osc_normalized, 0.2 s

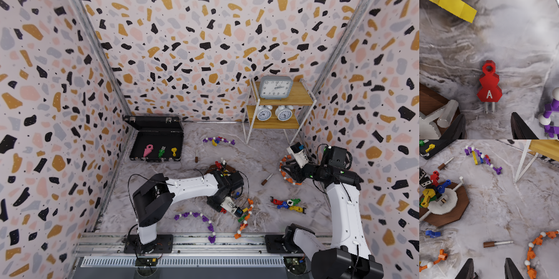R 258 -283 238, 61 45 -65, 59 -81 0, 29. L 157 0 58, 3 -5 -100, -80 60 -6, 47. Camera -129 62 879, 64 -2 -77, 0 -100 2

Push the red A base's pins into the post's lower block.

[0.000, 0.000, 0.000, 0.000, 0.000, 0.000, 0.36, 0.012, -0.008, -0.006, 0.026, 0.012, 0.012, -0.02]
